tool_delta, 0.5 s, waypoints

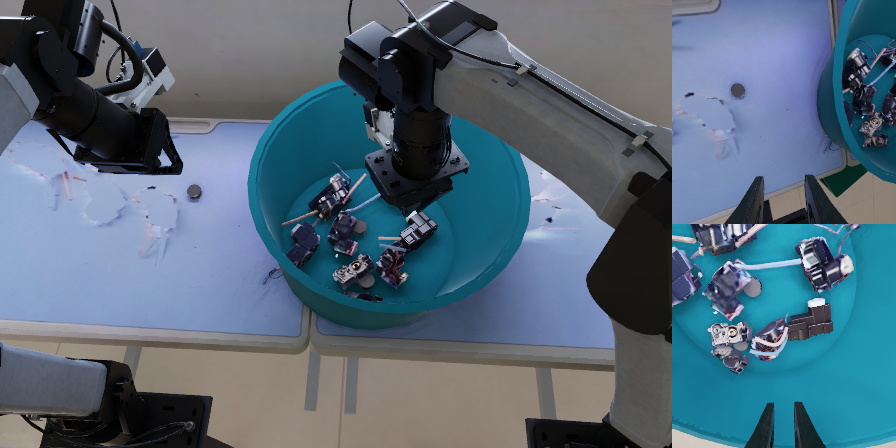R 74 579 331, 1 100 -9, 91 3 41, 16. L -232 539 373, 30 94 17, 94 -26 -23, 31. Camera 719, -3 88 47, 100 3 0

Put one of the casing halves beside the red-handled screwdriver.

R512455529497496578523 L500500500500500500499
